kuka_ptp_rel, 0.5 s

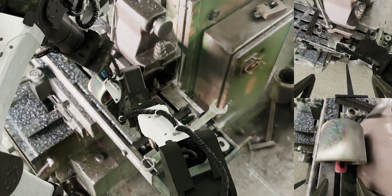R joints 53 134 98 -7 -4 -24, 360 265 60, 39 62 -68, 92 -30 25, 46. L joints 12 78 99 -84 5 11, 278 273 319, 46 0 -89, 0 -100 0, 94. Camera -111 -102 891, 50 30 -81, 51 -86 0

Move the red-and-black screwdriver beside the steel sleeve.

R: PTP_REL {A1 0.13, A2 5.39, A3 4.29, A4 1.43, A5 -0.06, A6 0.50}
R: GRIP(44.4)
